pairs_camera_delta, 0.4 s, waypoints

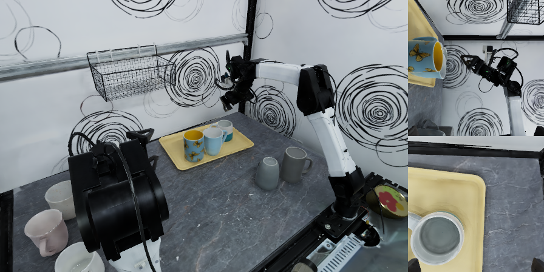R 135 -141 1045, -14 41 90, 84 -43 33, 93. L -156 28 691, 39 -50 78, 0 -84 -54, 95. Camera 615, 0 -84 -54

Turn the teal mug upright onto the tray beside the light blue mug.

R: position x=+1 y=-7 z=-7 rotation rx=+0.5 ry=+0.2 rz=+0.2 grip=+1 | L: position x=+0 y=+0 z=+0 rotation rx=+0.3 ry=+0.4 rz=+0.1 grip=+1
